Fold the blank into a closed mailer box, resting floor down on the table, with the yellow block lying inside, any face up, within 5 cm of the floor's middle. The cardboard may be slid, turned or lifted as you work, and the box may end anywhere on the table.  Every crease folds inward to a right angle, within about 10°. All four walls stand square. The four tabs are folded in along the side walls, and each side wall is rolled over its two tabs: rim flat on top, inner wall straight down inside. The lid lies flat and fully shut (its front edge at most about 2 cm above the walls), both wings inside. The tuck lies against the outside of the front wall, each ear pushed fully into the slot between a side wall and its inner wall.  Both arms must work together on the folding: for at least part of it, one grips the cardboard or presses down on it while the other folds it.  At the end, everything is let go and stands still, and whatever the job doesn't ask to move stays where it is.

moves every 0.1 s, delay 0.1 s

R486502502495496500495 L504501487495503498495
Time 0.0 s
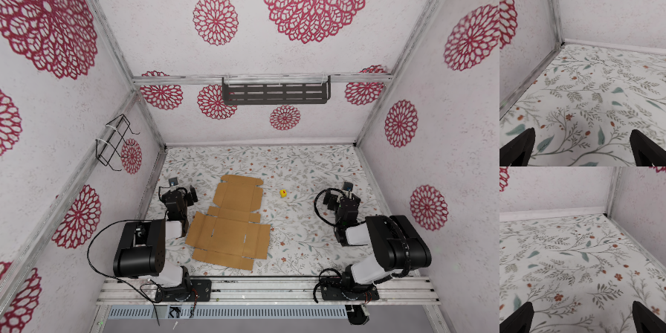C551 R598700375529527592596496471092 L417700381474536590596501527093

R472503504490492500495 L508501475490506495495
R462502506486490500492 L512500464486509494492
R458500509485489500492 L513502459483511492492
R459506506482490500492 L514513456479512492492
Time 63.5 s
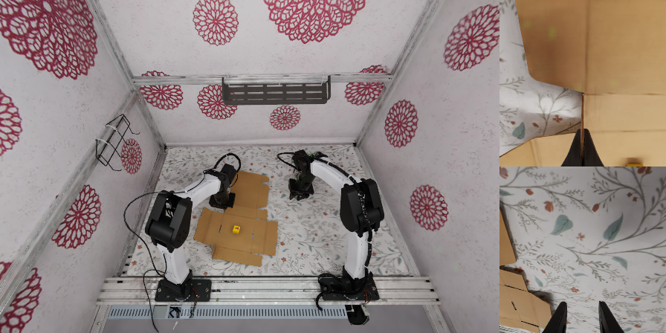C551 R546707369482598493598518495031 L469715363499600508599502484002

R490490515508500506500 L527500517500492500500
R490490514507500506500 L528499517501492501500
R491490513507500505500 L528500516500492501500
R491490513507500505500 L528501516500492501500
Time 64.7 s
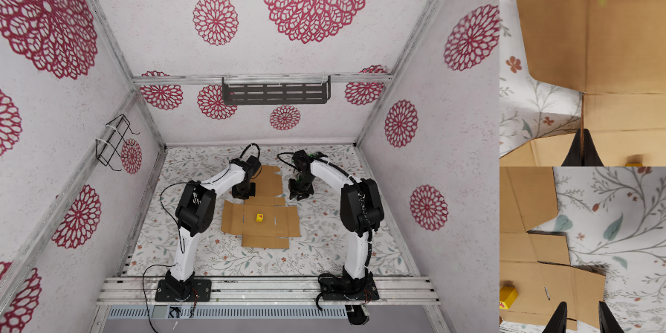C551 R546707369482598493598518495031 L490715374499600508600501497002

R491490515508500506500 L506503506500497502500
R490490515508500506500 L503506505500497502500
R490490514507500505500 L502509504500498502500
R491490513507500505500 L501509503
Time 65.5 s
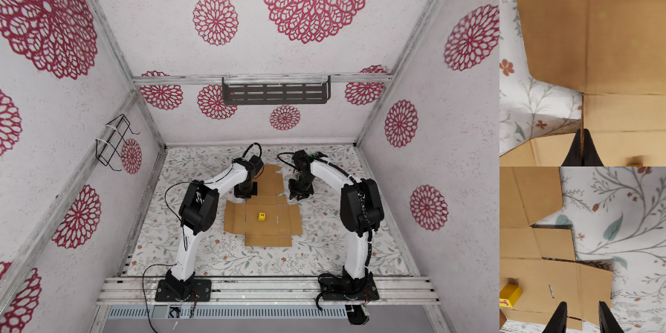C551 R546707369482598493598518495031 L492716375499600507600502499002

R491490513507500505500 L501504502
R491490513507500505500 L501503502
R491490512506500505500 L501502502
R492490511506500505500 L500500502
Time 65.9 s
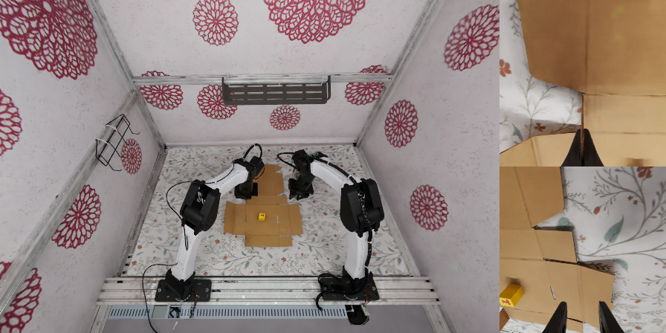C551 R546707370481598494598518495031 L492717375497600507600503499002

R492490511506500505500 L500499502
R492490511506500505500 L500499502
R492490510506500505500 L500499502
R492490510505500504500 L500499502
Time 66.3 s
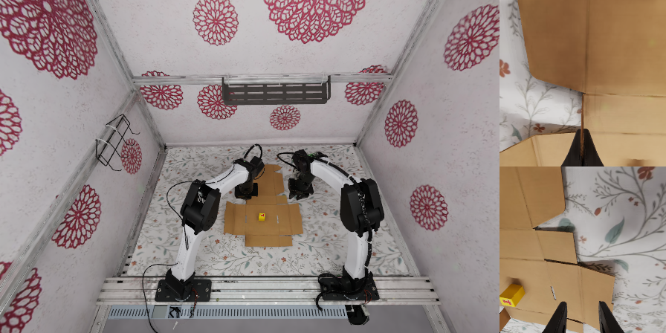C551 R545707370481598495598519495031 L492717375497600507600503499002

R493490510505499504500 L500499502
R493490510505500504500 L500499502
R493490511506500505500 L500499502
R492490511506500505500 L500499502
R492490510506500505500 L500499502
R493490510505500504500
R493490509505500504500
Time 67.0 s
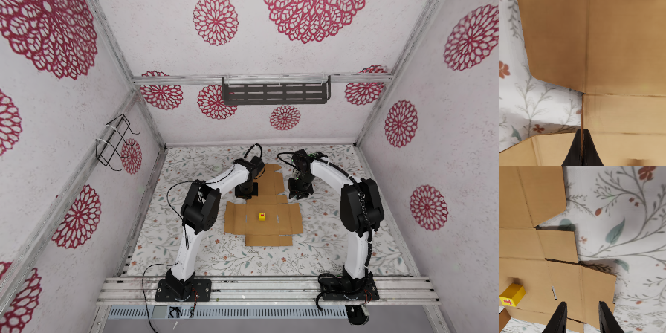C551 R545707370481598495598519495031 L493717376497600507600503499002

R493490509505500504500
R492490510506500504500
R493490510506500504500 L500500497
R493490510506500504500 L500501494
R494490510505500504500 L501502492
R494490510505500504500 L501503489
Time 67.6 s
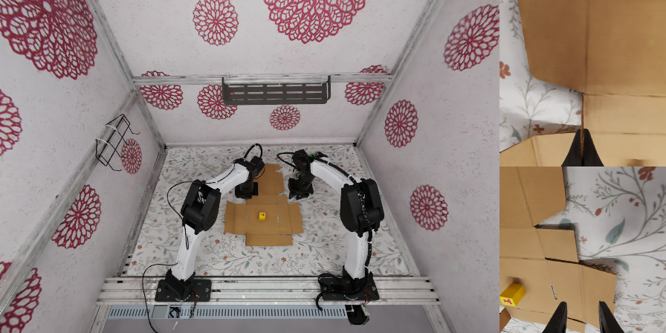C551 R545707370481598495598519495031 L492717375497600507600503500002

R494490510505500504500 L501502489
R493490510506500504500 L501499492
R492490510506500504500 L501499491499501499530
R493490509505500504500 L500499491499501499530
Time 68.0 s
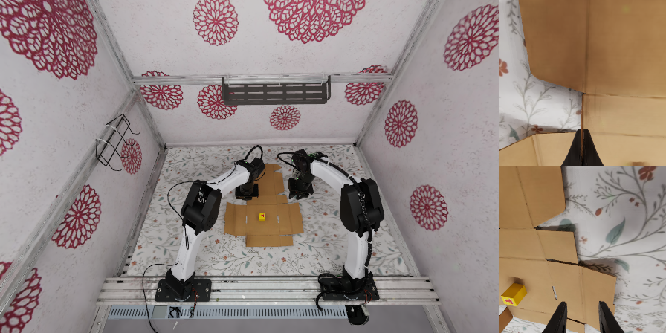C551 R545707370481598495598519495031 L493718375496600508600504501008

R494490509505500504500 L501498492499501499518
R494490509505500504500 L501497493
R494491508505500504500 L501496494
R494491508505500504500 L501496494
R494491508505500503500 L501482493
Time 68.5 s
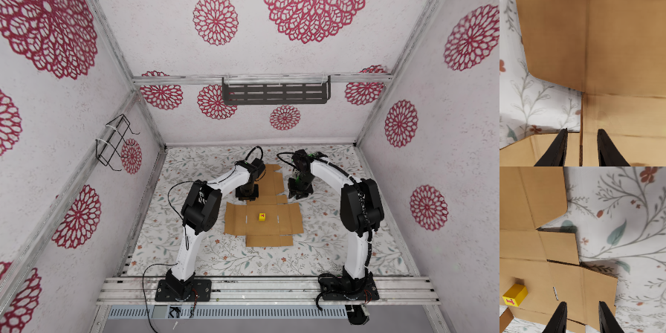C551 R545707370480598495598520495031 L493719374496600507600504501031

R495491507504500503500 L502467492
R495491507504500503500 L502453491
R496491507504500503500 L503443491
R495491507504500503500 L501455487502506497495
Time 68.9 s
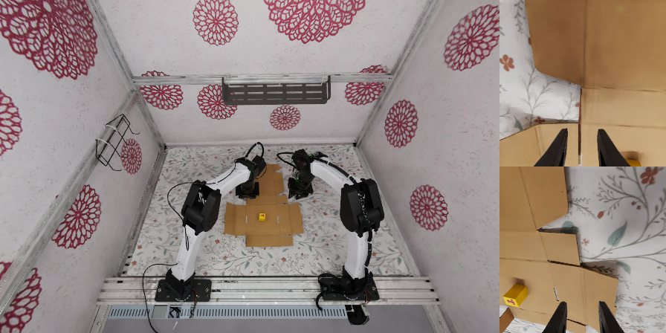C551 R545707371480598496598520495031 L493713375496600508600504501031

R495491507504500503500 L498470483503511496495
R495491507504500503500 L497484481503515495492
R495491507504500503500 L500492483504518493492
R495491507504500503500 L505494488506519491492
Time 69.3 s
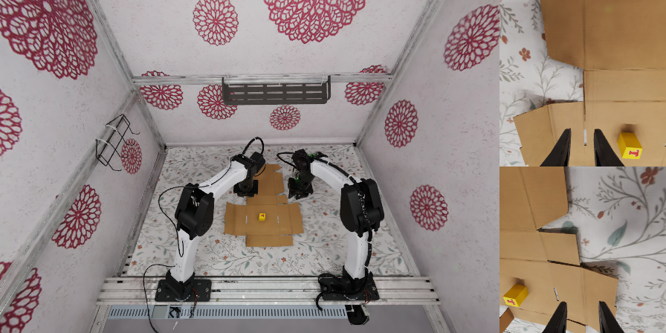C551 R545707371480598496598520495031 L492706371498599510600503494023

R495491507504500503500 L507494492507520490492
R496491507504500503500 L509491494509520489492
R497493505503500502500 L509490495509520488493
R498494504503500501500 L509491494509521488495
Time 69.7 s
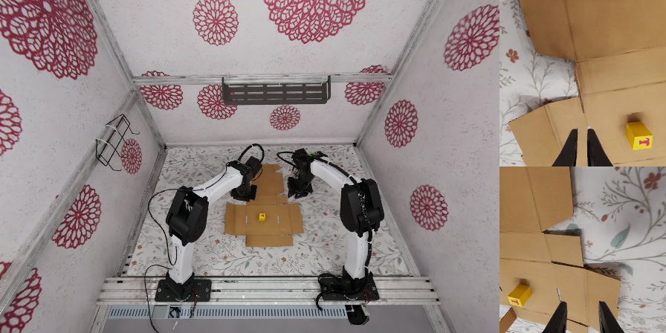C551 R544706371478598497598522495031 L492707368505599513598498478011

R498494503 L509491494509521488495
R499494503 L509491494509521488495
R499494503 L508491495509521489500
R499494503 L507491496509520488500
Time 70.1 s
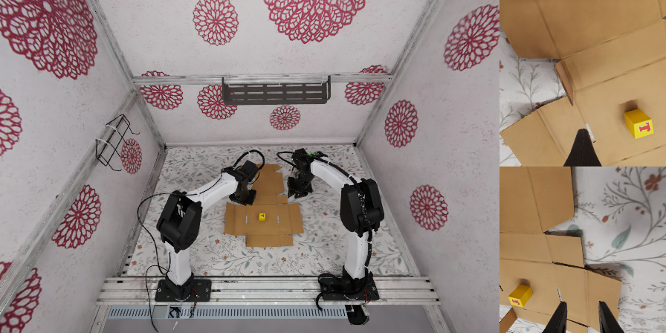C551 R544706372478598497597522495031 L493707365515598517592493461000

R499494503 L506491496510520488500
R500494503 L506491495510520488500
R500494503 L507490495510520488500
R499494503 L508489496510521488500
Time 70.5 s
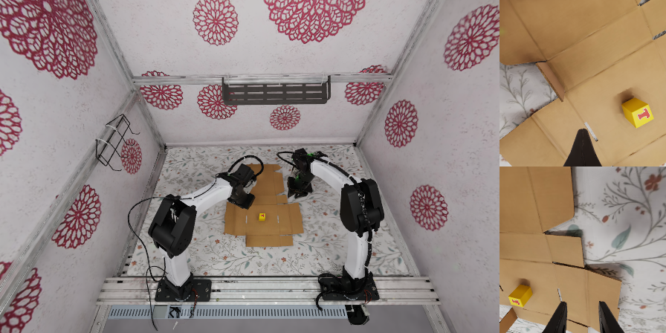C551 R544706372478598497597522495031 L493708363524595519584489446000

R499494503 L507490495510521488500
R499494503 L507490494510521488500
R500494503 L507490493510521488500
R499494503 L508489494510521487500
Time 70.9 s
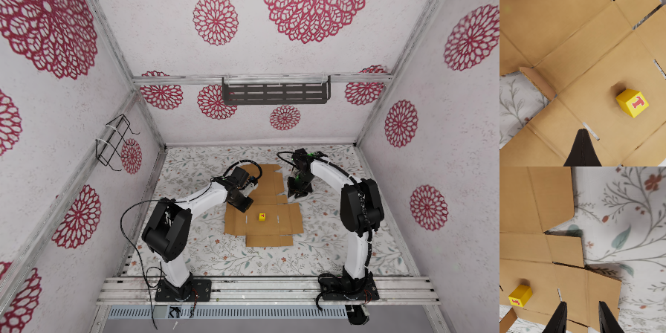C551 R544706372478598497597522495031 L493709361534592519573487433000

R500494503 L507489494510521487500
R500495502 L507490493510521487500
R500496502 L507489491510521487500
R499496502 L508489491511522487500
